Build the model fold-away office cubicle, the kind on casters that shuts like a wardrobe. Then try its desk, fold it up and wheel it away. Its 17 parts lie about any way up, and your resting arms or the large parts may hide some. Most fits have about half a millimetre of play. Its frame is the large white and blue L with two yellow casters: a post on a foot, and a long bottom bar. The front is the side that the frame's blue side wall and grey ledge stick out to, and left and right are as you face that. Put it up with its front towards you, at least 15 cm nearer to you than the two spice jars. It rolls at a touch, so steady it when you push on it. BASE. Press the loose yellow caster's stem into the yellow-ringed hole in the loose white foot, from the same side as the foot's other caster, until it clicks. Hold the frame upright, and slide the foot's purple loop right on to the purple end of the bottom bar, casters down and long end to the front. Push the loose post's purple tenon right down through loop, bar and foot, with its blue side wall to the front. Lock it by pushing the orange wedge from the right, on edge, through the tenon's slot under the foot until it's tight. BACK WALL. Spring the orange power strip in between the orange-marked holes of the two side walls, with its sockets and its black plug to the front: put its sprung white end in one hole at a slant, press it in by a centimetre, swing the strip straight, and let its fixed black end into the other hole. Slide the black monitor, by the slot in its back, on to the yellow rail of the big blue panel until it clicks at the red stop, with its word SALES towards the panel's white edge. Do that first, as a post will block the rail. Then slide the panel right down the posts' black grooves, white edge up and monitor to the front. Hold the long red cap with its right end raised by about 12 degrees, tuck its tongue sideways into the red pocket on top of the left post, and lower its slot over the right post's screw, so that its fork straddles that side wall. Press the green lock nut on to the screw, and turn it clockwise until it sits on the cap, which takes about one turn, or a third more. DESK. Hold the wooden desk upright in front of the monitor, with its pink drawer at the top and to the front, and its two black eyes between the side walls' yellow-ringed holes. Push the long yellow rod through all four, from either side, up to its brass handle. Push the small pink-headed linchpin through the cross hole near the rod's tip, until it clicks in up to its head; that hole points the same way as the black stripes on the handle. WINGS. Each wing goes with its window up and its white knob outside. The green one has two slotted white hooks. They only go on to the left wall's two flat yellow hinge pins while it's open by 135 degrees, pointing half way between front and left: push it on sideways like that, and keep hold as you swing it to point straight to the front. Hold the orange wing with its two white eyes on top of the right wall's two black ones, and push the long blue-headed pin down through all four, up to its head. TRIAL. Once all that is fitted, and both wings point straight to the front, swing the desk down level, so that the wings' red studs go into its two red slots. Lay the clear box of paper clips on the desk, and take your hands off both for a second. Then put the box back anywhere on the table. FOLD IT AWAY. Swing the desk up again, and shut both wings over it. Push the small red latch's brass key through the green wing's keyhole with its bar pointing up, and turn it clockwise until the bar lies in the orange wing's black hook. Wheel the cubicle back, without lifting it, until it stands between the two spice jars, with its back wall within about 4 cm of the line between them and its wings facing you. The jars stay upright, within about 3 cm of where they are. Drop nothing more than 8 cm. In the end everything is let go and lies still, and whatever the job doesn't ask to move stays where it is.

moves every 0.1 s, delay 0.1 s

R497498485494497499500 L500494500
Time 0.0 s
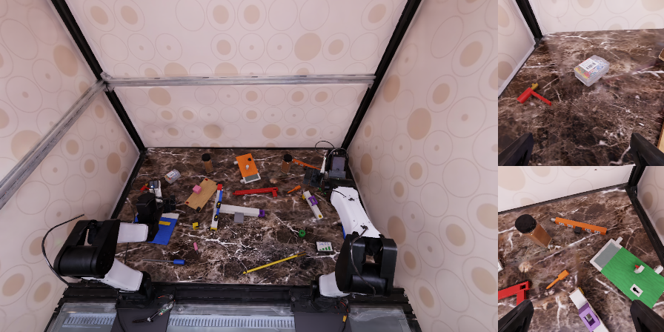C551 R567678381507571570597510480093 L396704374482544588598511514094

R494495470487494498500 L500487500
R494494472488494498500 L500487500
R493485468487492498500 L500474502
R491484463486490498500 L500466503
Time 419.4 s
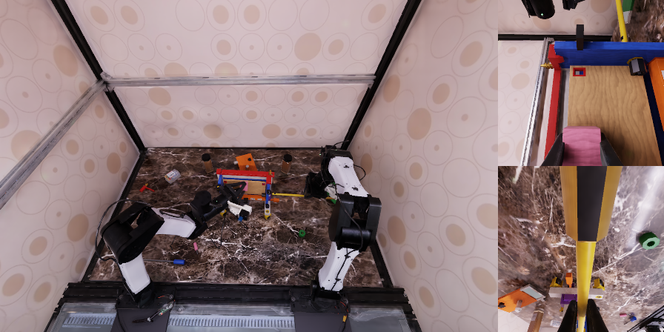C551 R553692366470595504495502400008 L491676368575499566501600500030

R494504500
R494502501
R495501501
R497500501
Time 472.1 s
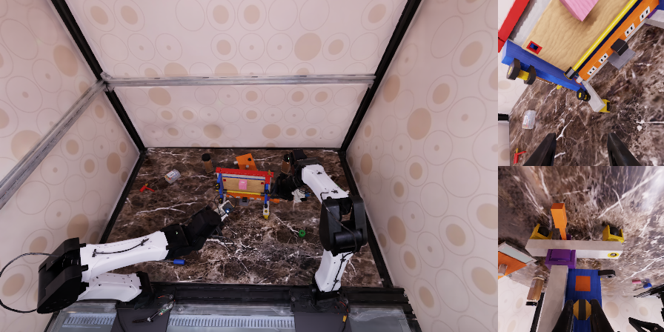C551 R519693368446584509489504401014 L462686345512556582565558451051

L474519485480476496500
L474519484479476495500
L475518484479477495500
L475517485479476495500
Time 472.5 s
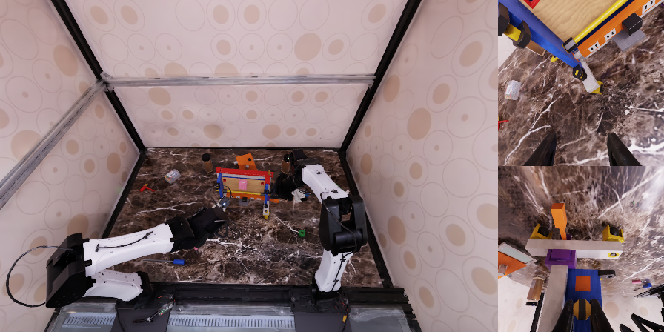C551 R519693368446584509489504401014 L458689341501571571578543455051

L475516484479477495500
L476516483478477495500
L477516483478477495500
L478515482478477495500
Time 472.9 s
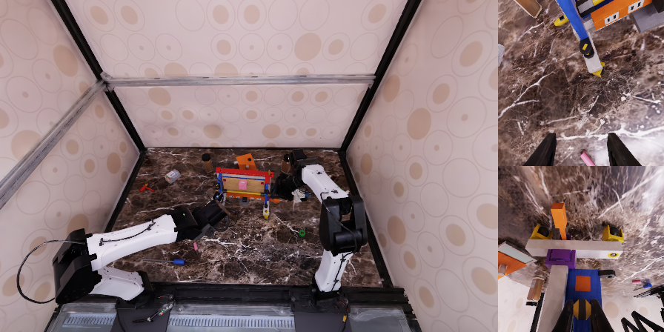C551 R519693368446584509489504401014 L454691339495583555590528466051

L478515481478478495500
L479514481478478496500
L479513481478479496500
L481513481478479496500
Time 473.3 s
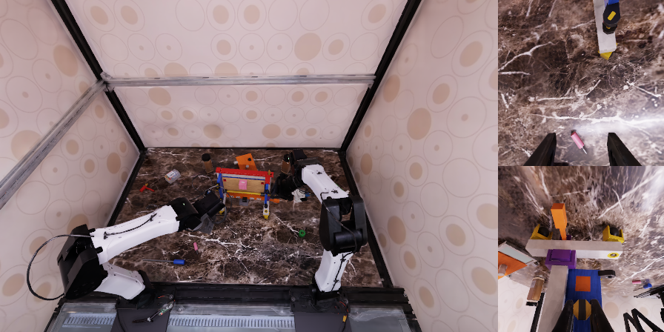C551 R519693368446584509489504401014 L451694337493593537597515481051

L481513479478479495500
L481512479478479495500
L482511479477479495500
L483510479477480495500
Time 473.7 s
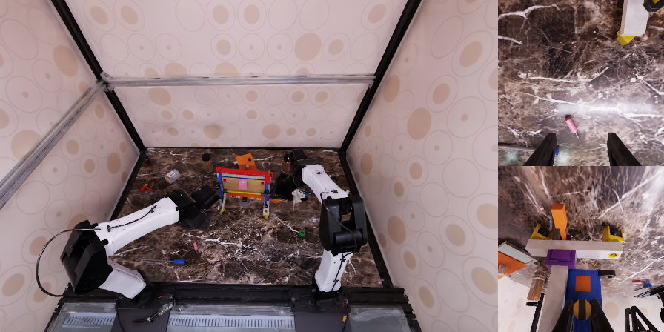C551 R519693368447584509489504401014 L447697334496598518600504500051

L484510478477480495500
L484510477477480495500
L485509477476480495500
L486508477476480495500
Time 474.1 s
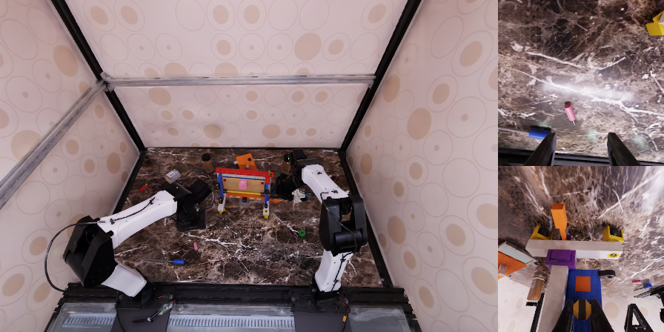C551 R519693368447584509489504401014 L443700331503600499598497519051

L489508478480484496500
L491508479484489498500
L493509480487492500500
L491512479487493501500
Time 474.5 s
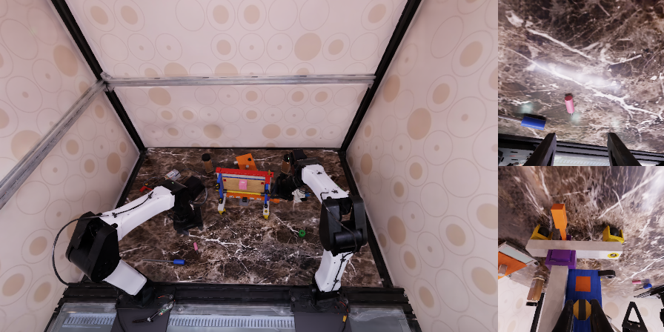C551 R519693368447584509489504401014 L442701330511599489595494532051

L490514479487494502500
L489515480488494502500
L491512483490495502500
L491509485492496503500
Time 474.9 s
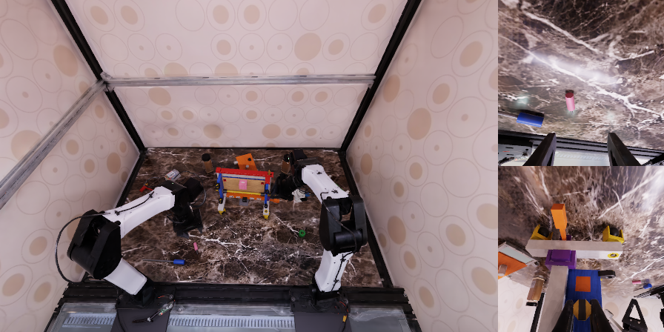C551 R519693368447584509489504401014 L442704328513598483593494536051

L492506487493497503500
L491506487493498504500
L491506487493498504500
L491506488494498504500
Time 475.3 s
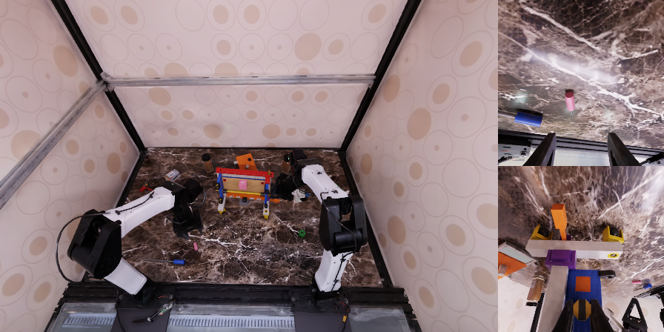C551 R519693368447584509489504401014 L442704327513597482593494537051

L491505488494498504500
L493502490495499503500
L495501493497499502500
L497500496
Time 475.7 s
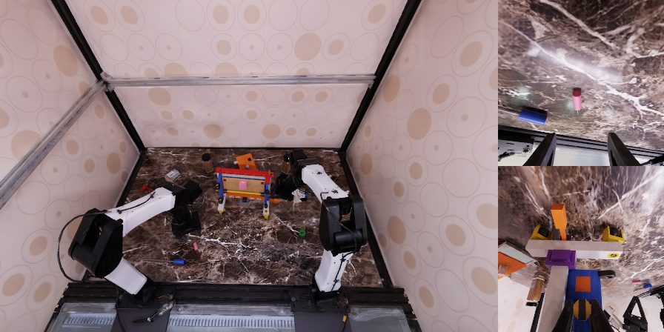C551 R519693368447584509489504401014 L440705325511597478592498539051

L498500498
hold
hold
hold
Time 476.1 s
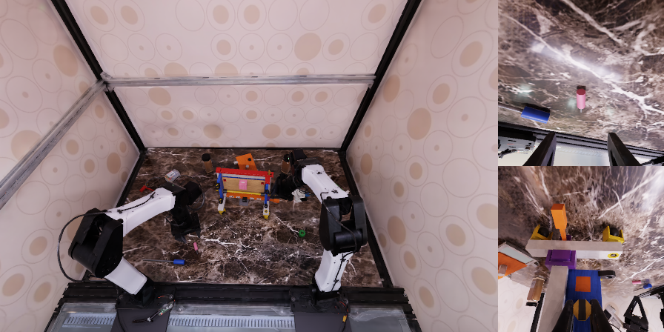C551 R519693368447584509489504401014 L440706324511597477592499539051

L501510498504500502479
L502519497507500503479
L503522498510500503489
L506518505512501501500
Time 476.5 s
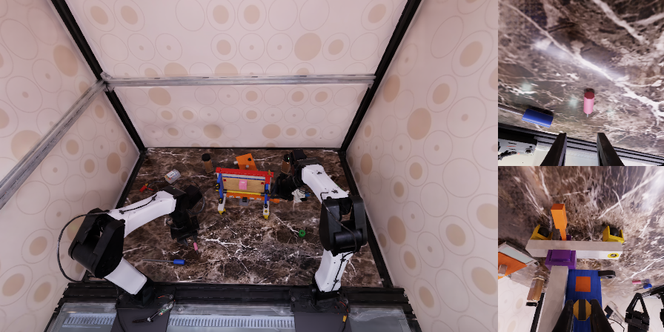C551 R519693368447584509489504401014 L438711320507597475592504540031

L508513511513500500500
L508511512512500499500
L507509511510501499500
L506506510509501499500
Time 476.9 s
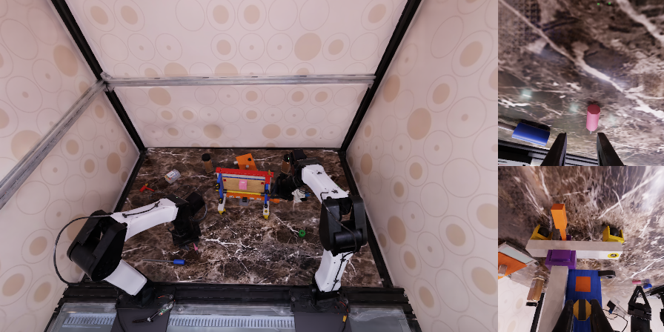C551 R519693368447584509489504401014 L438716320506598481591503540031

L507505510508501499500
L507506509507501499500
L506507508506501499500
L505506507506501499500
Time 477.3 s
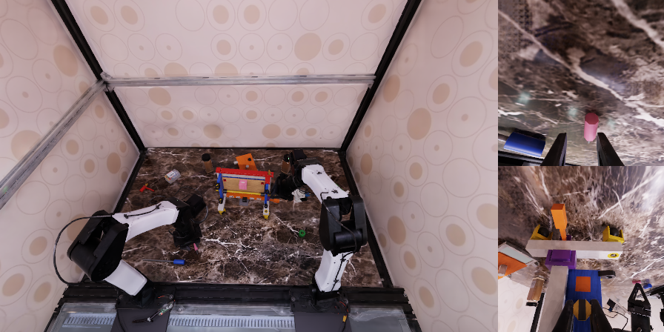C551 R519693368447584509489504401014 L439718320506599484591501541031

L505504506505501499500
L505502506504502499500
L505501507504502499500
L505501506504502499500
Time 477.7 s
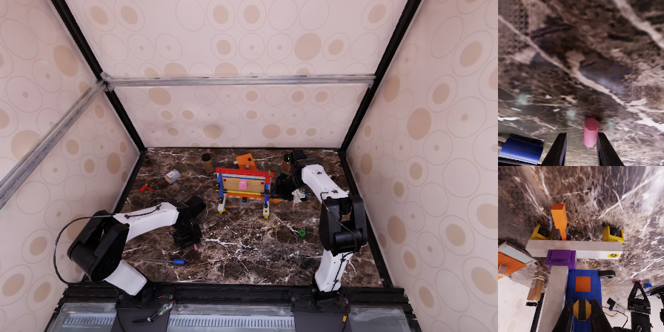C551 R519693368447584509489504401014 L439719320506599485591501541031

L505501506504502499500
L504501505503502499500
L502500504
L501500502
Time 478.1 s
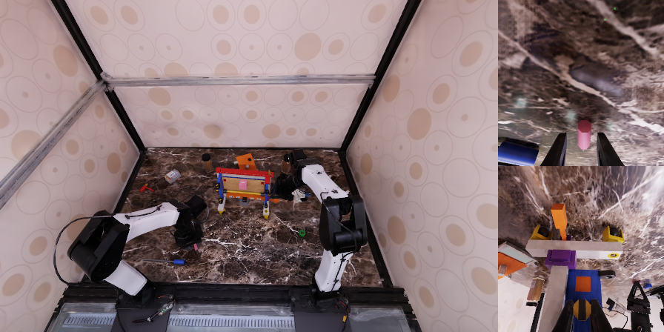C551 R519693368447584509489504401014 L440719322507599488592499540031

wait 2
L500501500
L500502500
L500503500
L500505499
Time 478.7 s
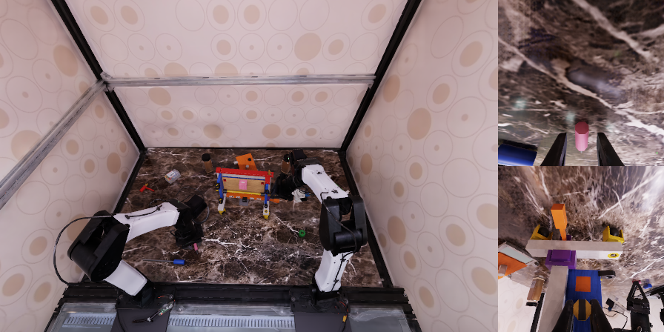C551 R519693368447584509489504401014 L440719322507599489592498540031

L500506498
L500506498
L500505499
L500505499
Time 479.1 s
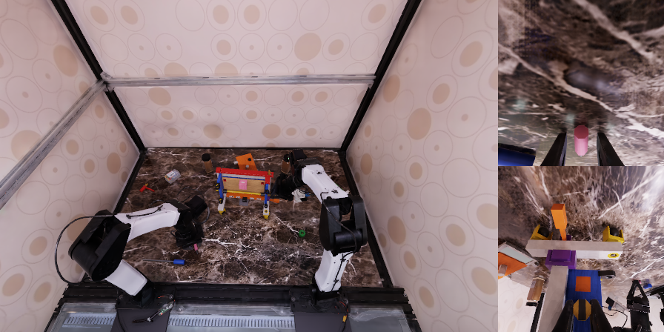C551 R519693368447584509489504401014 L441720322507599489592498540031

L499506499
L499506498
L499505499
L500500500
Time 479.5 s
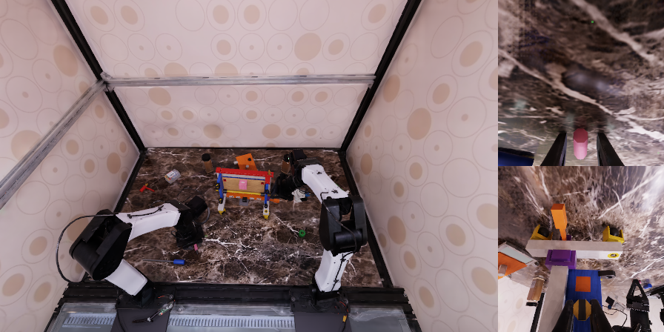C551 R519693368447584509489504401014 L441721322507599489592498540031

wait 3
L500500500500500500469
L500500500500500500469
L501500501500500500489
L501500501500500500490
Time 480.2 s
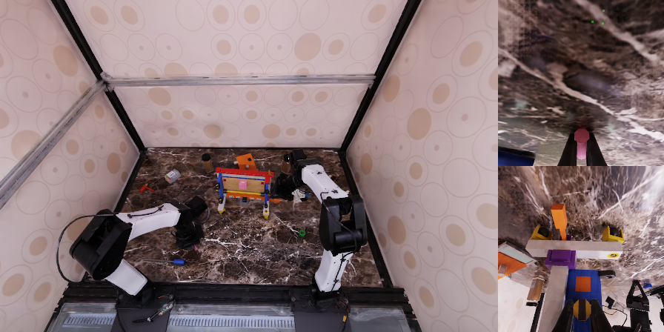C551 R519693368447584509489504401014 L440721322507599488592498539011

L501500501500500500490
L501500501500500499490
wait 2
L501492500
L500485500
L500478500
L499473499
L499477497
L498484495
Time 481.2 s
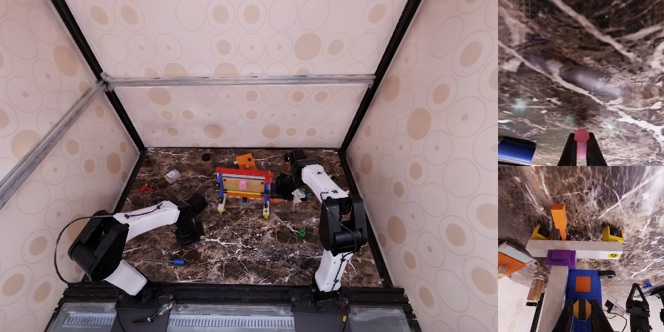C551 R519693368447584509489504401014 L441716324508599489592497539011

L497491494
L497493495
L498493496
L499493497
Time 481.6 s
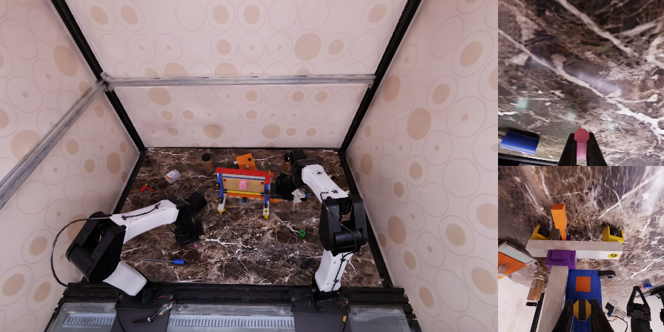C551 R519693368447584509489504401014 L441715323507599488592499539011

L499494498
L500496499
L500498500
hold
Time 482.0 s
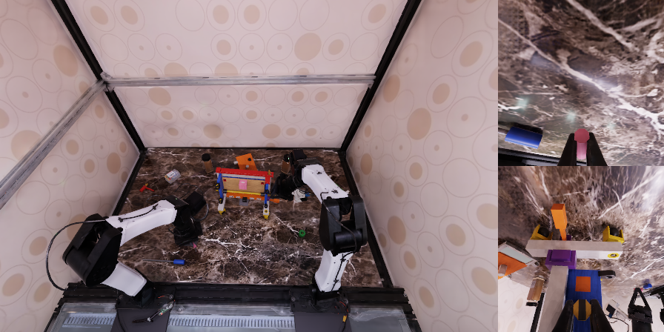C551 R519693368447584509489504401014 L440713322507599488592498539011

hold
hold
L503496507506505497490
L506491513511510494490
L509488519516514491490
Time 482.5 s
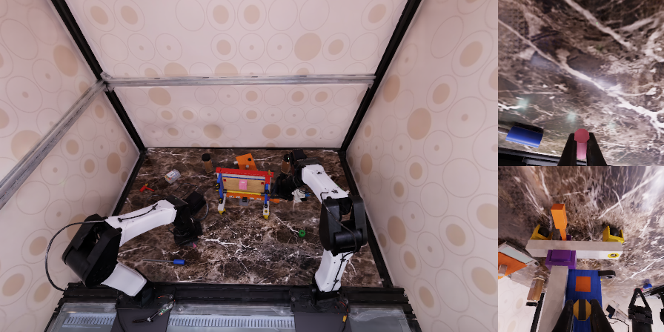C551 R519693368447584509489504401014 L441712323509599491593495536011

L510488523518516489490
L510490524518517489490
L509492523518517489490
L510492523518518489490
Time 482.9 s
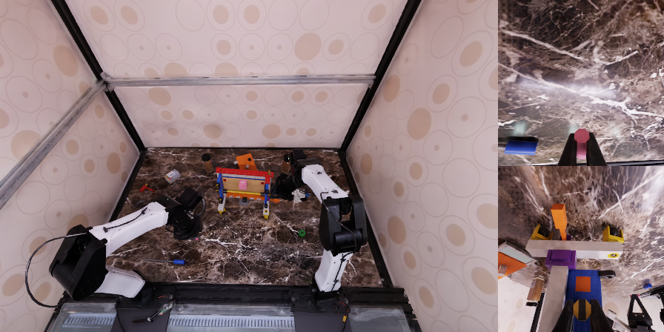C551 R519693368447584509489504401014 L444706329519598506596480519011

L511491524519518489490
L512490525520518488490
L513489526520519488490
L513488526521519488490
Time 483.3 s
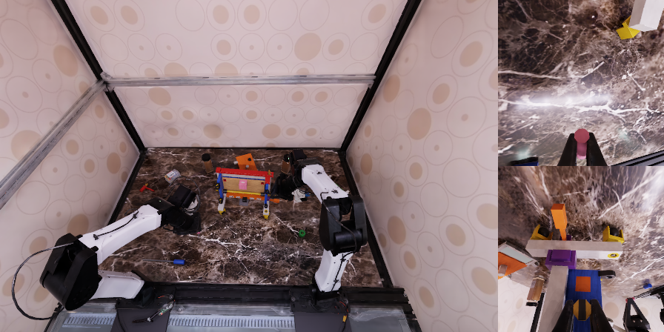C551 R519693368447584509489504401014 L446703334531594517595469499011

L514486527521519488490
L515486527522519487490
L515484527522519487490
L516484527523520487490
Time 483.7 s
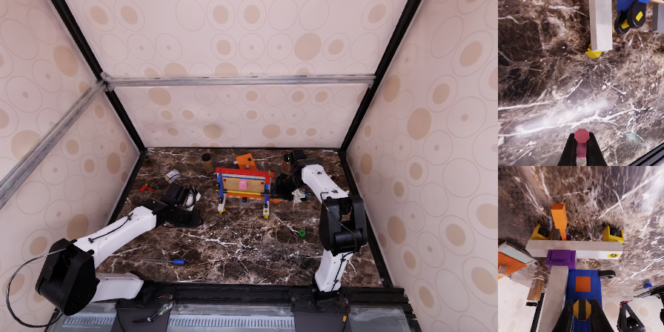C551 R519693368447584509489504401014 L448699341544586526589461478011

L516482527523520487490
L517481526524520486490
L517481526524520486490
L517483525523520486490
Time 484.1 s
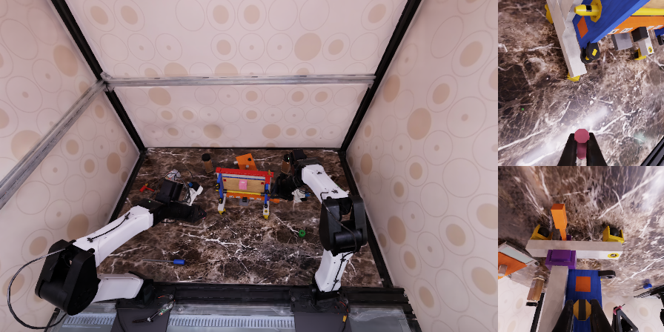C551 R519693368447584509489504401014 L451694347558575533579457456011

L516484525523521487490
L516483524523521487490
L516481524524521486490
L517477525525521486490
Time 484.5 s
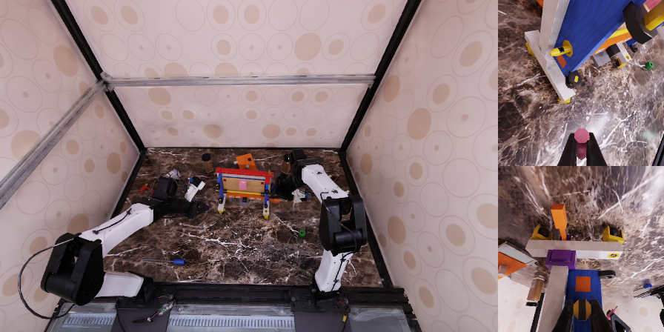C551 R519693368447584509489504401014 L454692352571563532566458437011

L517473527526521485490
L516470528527520485490
L515470527527520485490
L514472524527520485490
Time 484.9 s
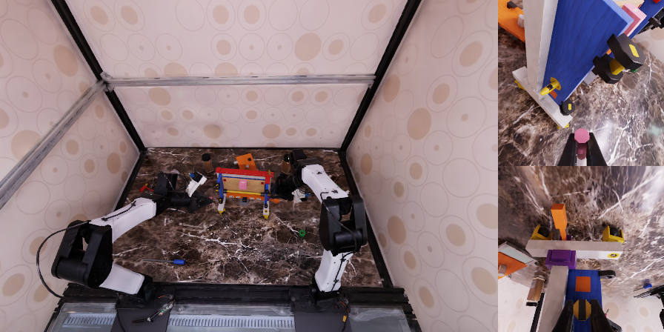C551 R519693368447584509489504401014 L457687359583548529549463421011

L514473523527521485490
L513474522527521485490
L512474521527521485490
L510475519527520485490
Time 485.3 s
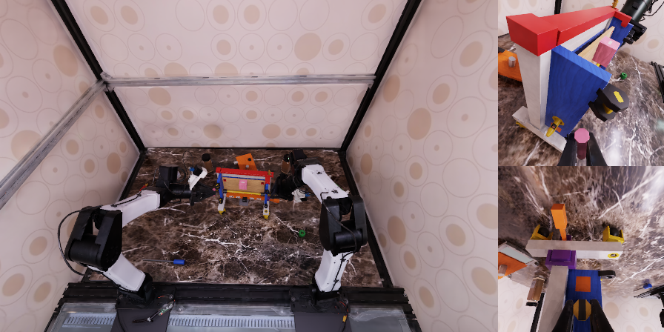C551 R519693368447584509489504401014 L461682366592533521530475408011

L509476518526520485490
L507485512521516488490
L504493507516512491490
L502500503512509493490
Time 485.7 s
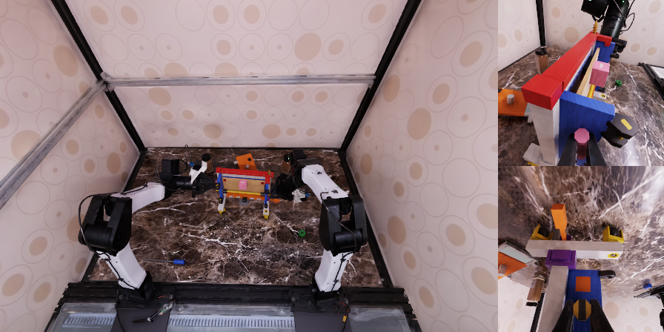C551 R519693368447584509489504401014 L463678371597520512515488402011

L501501502510507495490
L501501503508505496490
L501499502507504497490
L501499502506503497490
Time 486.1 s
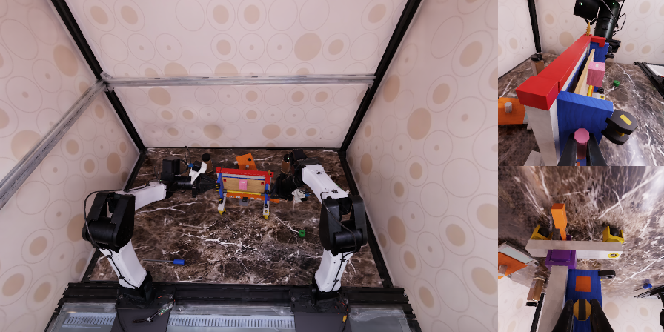C551 R519693368447584509489504401014 L463678371598518509511492401011

L501499502505503497490
L501499502505503497490
L500499502504502498490
L500499502503501499490
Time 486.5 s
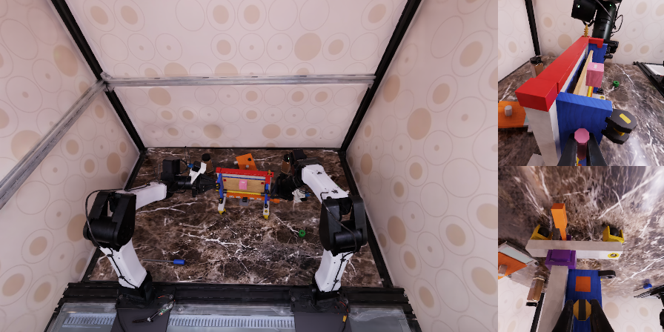C551 R519693368447584509489504401014 L463678371598515508509494401011

hold
hold
hold
hold
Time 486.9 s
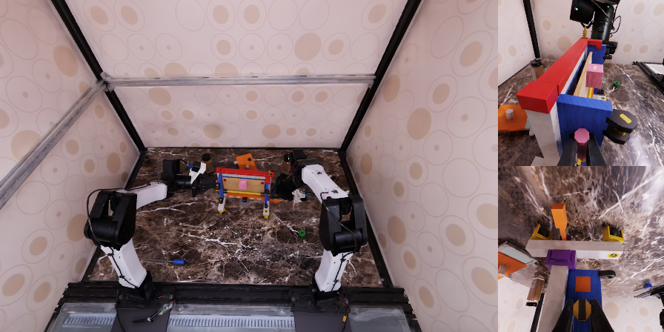C551 R519693368447584509489504401014 L463678371599515508508497400011

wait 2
L499503501
L498504503
L498505504
L497506505
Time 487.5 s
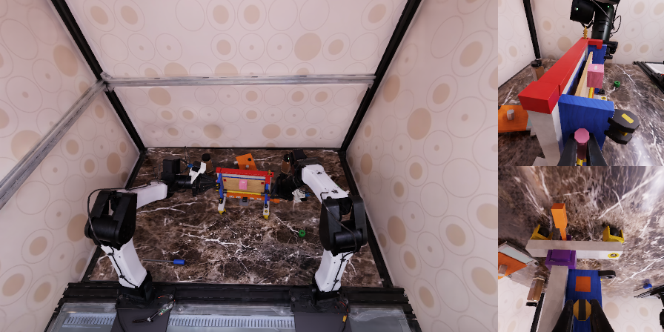C551 R519693368447584509489504401014 L463678372599515508508497400011

L497506503
L497507502
L498507501
L498508500
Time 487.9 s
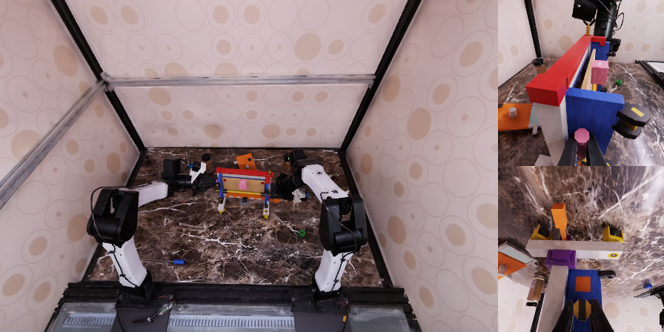C551 R519693368447584509489504401014 L463680373599515508508497400011

L498506500
L498504499
L498502499
L499502499
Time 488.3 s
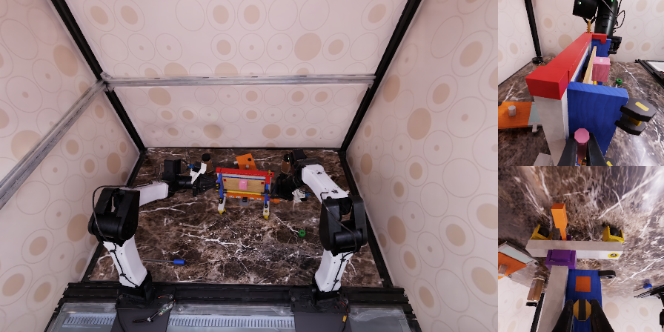C551 R519693368447584509489504401014 L463681373599515508508497400011

L499502499
L499502499
L499503499
L499503499
L499503498
L499503498
L500503498
L500502499
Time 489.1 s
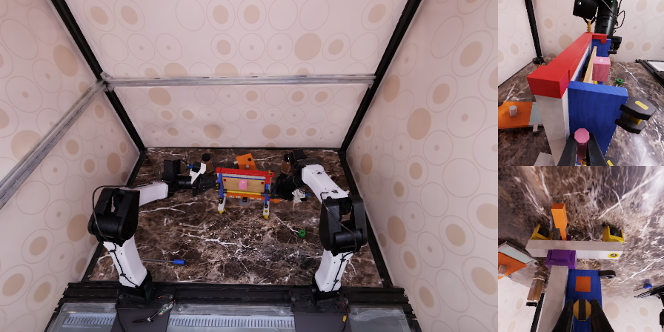C551 R519693368447584509489504401014 L463681373599515508509497400011

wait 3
L500501499
L501501498
L501500497
L501499498
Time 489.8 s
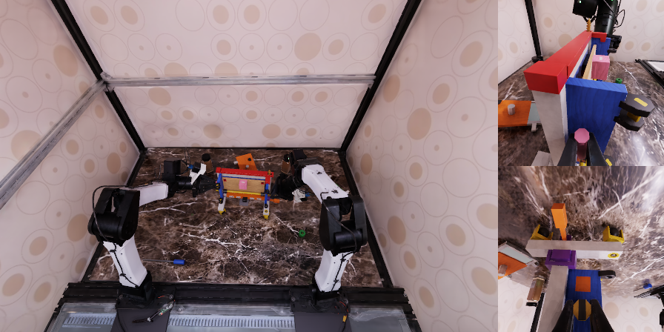C551 R519693368447584509489504401014 L462682373599515508509496400011

L501498499
L501497499
L501498499
L501499499
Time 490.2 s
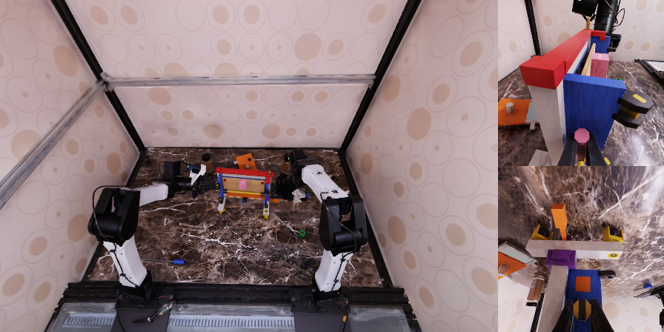C551 R519693368447584509489504401014 L462682373599515508509495400011

L501498499
L501498500
L501498500
L501498500
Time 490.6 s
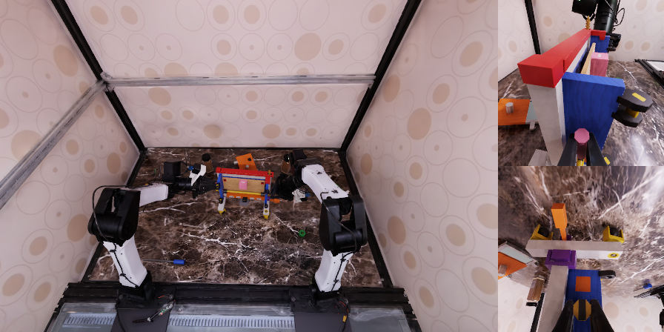C551 R519693368447584509489504401014 L462682372599515508509496400011

L502498500
L501498500
L501498500
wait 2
L501499500
L502499501
L502500500
L502501500
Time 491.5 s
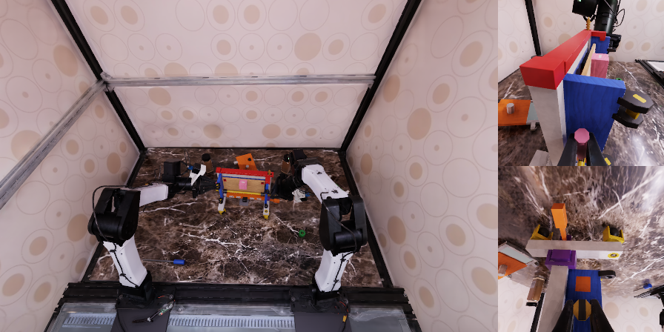C551 R519693368447584509489504401014 L462682373599515508509496400011

L502502500
L502504500
L502505500
L501506500
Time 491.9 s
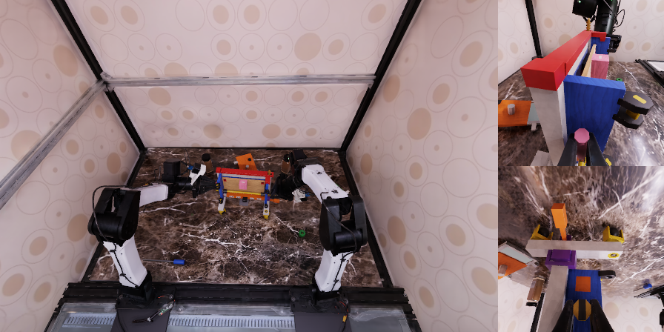C551 R519693368447584509489504401014 L462682373599514508509497400011

L502507500
L501508500
L501510499
L501511500
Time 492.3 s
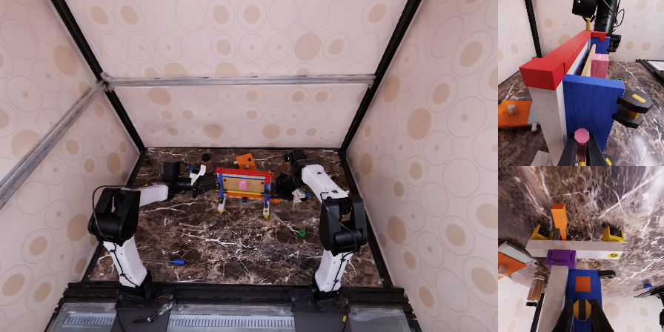C551 R519693368447584509489504401014 L462682373599514508509498400011

L502513500
L502514501
L501515500
L501517500
